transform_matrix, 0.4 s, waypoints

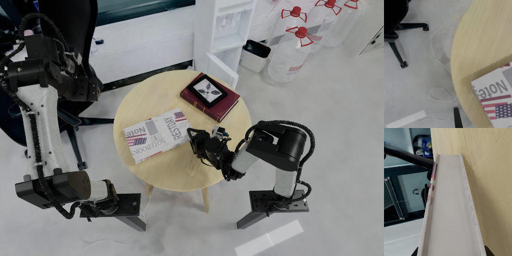R 258 14 64, 78 56 -29, -27 -12 -96, 40. L 277 352 312, 49 -2 -87, -2 -100 1, 94. Camera -181 39 899, 49 -3 -87, -3 -100 2
right matrix: 0.571 -0.267 0.776 0.258 -0.819 -0.123 0.560 0.014 -0.054 -0.956 -0.290 0.064; gripper: 0.040
left matrix: 0.873 -0.018 0.488 0.277 -0.012 -1.000 -0.016 0.352 0.488 0.008 -0.873 0.312; gripper: 0.094

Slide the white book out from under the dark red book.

right matrix: 0.563 -0.255 0.786 0.259 -0.825 -0.127 0.550 0.011 -0.041 -0.958 -0.282 0.066; gripper: 0.000
